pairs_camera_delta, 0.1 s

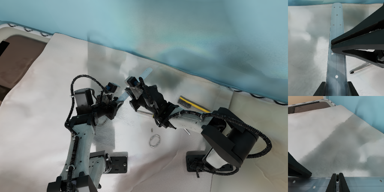R -74 -25 800, -73 -40 56, 64 -69 34, 5. L -113 22 798, 56 -30 77, 77 52 -36, 31. Camera 867, -1 -36 -93

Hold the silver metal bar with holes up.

R: position x=+0 y=+2 z=+5 rotation rx=-2.0 ry=-0.2 rz=+1.1 grip=-5 | L: position x=+0 y=+0 z=+0 grip=-31
